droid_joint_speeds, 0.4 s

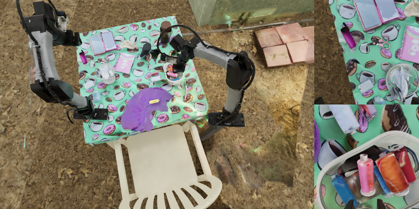R joints 47 108 88 -57 -8 -30, 262 -89 106, 5 26 -97, 98 -21 -1, 25. L joints 13 78 98 -84 6 10, 276 446 301, 45 -1 -89, 2 -100 2, 93. Camera -308 -5 997, 36 1 -93, 4 -100 0

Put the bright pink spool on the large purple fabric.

[-0.02, 0.05, -0.20, 0.24, -0.04, -0.21, 0.72, 0.00, 0.00, 0.00, 0.00, 0.00, 0.00, 0.00]
